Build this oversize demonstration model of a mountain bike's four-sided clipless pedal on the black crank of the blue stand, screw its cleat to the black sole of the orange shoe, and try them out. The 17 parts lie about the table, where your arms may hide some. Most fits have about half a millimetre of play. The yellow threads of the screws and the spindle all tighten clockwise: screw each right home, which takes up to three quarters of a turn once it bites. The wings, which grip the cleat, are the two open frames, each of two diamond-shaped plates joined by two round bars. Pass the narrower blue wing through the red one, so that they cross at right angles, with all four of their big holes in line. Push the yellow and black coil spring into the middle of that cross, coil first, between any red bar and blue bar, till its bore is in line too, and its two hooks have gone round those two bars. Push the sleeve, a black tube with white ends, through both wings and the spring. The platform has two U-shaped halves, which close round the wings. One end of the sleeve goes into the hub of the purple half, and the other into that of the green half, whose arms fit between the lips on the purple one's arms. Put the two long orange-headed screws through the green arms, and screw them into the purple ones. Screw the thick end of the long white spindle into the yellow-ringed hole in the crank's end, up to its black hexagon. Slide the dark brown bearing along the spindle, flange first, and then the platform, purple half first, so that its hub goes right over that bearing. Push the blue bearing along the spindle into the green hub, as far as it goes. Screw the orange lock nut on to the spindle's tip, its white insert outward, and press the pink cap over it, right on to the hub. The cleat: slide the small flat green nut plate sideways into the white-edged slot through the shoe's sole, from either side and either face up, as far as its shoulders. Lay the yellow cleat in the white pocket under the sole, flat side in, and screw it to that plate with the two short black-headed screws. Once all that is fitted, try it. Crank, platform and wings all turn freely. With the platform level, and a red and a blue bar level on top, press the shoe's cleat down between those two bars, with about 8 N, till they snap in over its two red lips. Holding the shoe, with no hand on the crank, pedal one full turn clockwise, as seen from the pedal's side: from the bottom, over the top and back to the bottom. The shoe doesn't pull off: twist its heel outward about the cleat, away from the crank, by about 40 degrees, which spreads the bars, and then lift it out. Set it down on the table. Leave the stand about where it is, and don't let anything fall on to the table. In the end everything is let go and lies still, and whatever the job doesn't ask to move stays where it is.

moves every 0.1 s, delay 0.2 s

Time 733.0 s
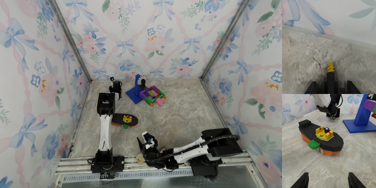C552 R501682312450525583586499552056 L434712444463543582591499542042

L500499500500500500479
L500499500500500500485
L500499500500500500485
L500500500500500500485
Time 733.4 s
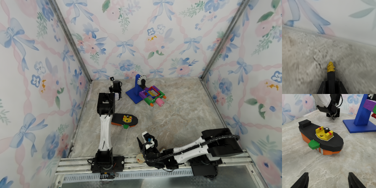C552 R501682312450525583586499552056 L434712444463543582591499542016

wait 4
L506483497498501497490
L512466493496502494490
L520464484491503488490
L527462477489504483490
L531467470488503479490
L534480463485503478490
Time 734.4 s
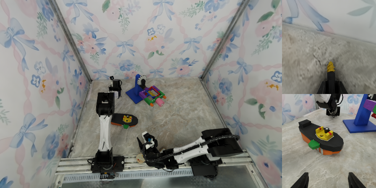C552 R501682312450525583586499552056 L436708442466551579591498540016

L536492456482502477490
L536498451480501477490
L534496448480499478490
L531491447481498479490
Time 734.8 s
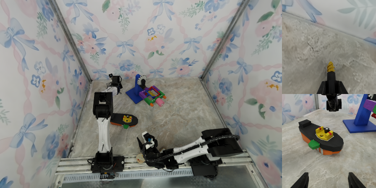C552 R501682312450525583586499552056 L443701434479565573591484540016

L525488458486498484490
L523487457486497485490
L523488454485496485490
L521489457487496487490
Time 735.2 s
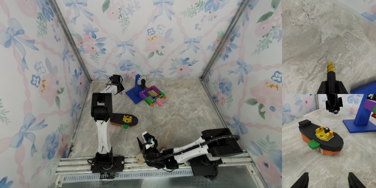C552 R501682312450525583586499552056 L451700422492579561586475544016

L521486455486496487490
L521484452486495486490
L519485455486495488490
L519484451485494488490
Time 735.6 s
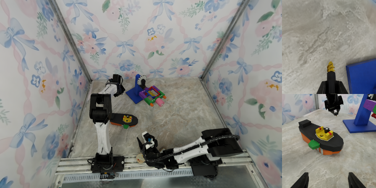C552 R501682312450525583586499552056 L456699412500587550581471551016

L520483449485494488490
L518485451485494489490
L517483448485494489490
L517483447484493489490
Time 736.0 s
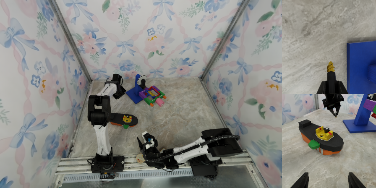C552 R501682312450525583586499552056 L460695401508592538575469558016

L516484447484493490490
L516483446483493490490
L516482444482492490490
L515483445482492491490
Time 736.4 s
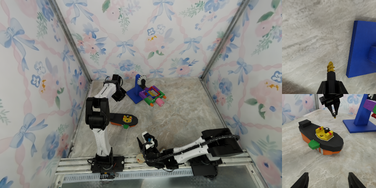C552 R501682312450525583586499552056 L464691390515595527568470567016

L514482442482492492490
L514481440481492492490
L513482442482492493490
L512481441481491493490
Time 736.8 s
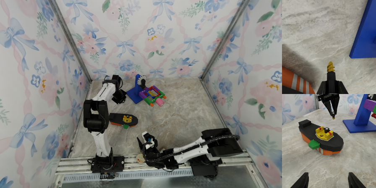C552 R501682312450525583586499552056 L468687378522596516561474575016

L512481440480491493490
L511482442480491494490
L511482441480491494490
L511484441480491494490
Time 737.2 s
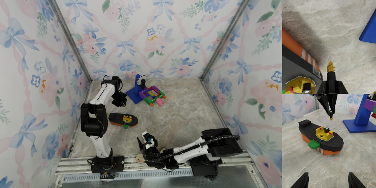C552 R501682312450525583586499552056 L471682367529596505553480582016

L509486444481491495490
L508488453484493496490
L507493459485494497490
L506497463487495498490
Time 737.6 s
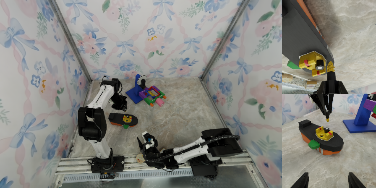C552 R501682312450525583586499552056 L474678355534594494546489588016

L505500464487495498490
L505499467489495499490
L504497472491496499490
L504498477493497499490
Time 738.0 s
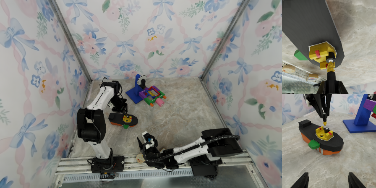C552 R501682312450525583586499552056 L475678349537592487542495591016

L503501480494498500490
L502504481495499500490
L502505483496499500490
L502502485497499500490
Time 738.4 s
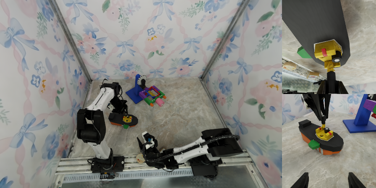C552 R501682312450525583586499552056 L475680347538591485540498592016

L503499486497499500490
L503496487
L502496486497499500490
L502496486497499500490
